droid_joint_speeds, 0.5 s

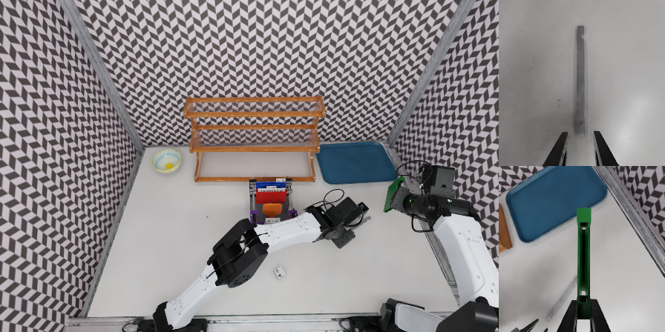R joints -15 68 58 -43 -2 14, 312 -383 184, 59 -13 -80, -42 -89 -17, 13. L joints -64 138 115 -31 -3 -2, 279 -233 51, 29 -50 -82, -87 -49 -1, 26. Camera -104 64 875, 64 1 -77, -1 -100 -2

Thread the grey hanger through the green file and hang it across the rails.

[0.00, 0.00, 0.00, 0.00, 0.00, 0.00, 1.00, 0.00, 0.00, -0.01, 0.01, 0.00, 0.00, 0.73]
